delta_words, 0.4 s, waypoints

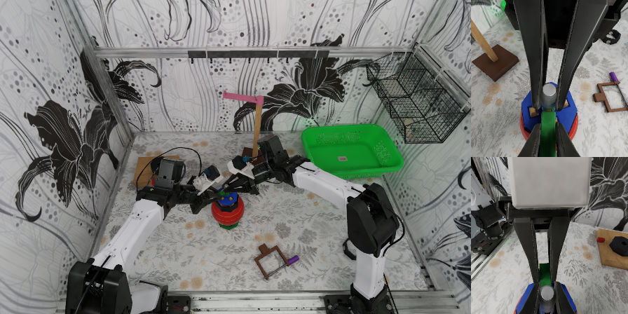R -27 695 442, -92 31 -25, -26 -1 97, 16. L -63 718 428, 75 57 32, 39 1 -92, 14. Camera 919, 0 78 63, 100 0 0

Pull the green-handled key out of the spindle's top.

R left 1 near 1 tipaway 0 close 16 L left 19 near 11 tipaway 0 close 14
